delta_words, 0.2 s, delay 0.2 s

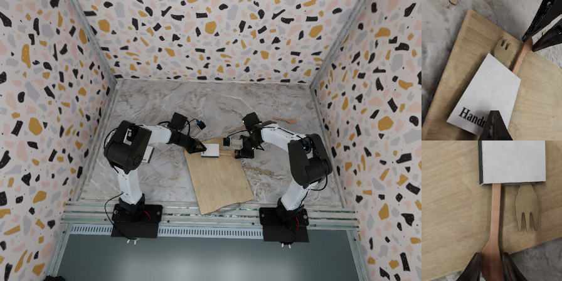R 140 927 460, -41 91 -1, 4 3 100, 25. L -16 920 484, 79 61 -3, 38 -54 -75, 0. Camera 960, 1 87 50, 100 -2 0

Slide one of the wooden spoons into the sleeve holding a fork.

R left 18 tipaway 0 close 15 L left 1 down 2 near 1 tipleft 1 open 1
